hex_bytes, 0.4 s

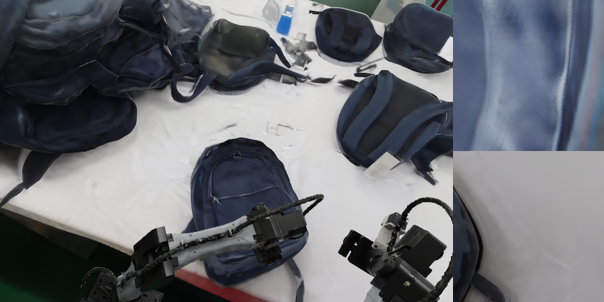R 401 693 146, 24 87 43, 85 2 -52, 93. L 181 855 195, 16 98 8, 37 1 -93, 80. Camera 1014, 8 86 51, 100 -9 0

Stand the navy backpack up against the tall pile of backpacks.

8008008008008008000008097FB7F880580580126C
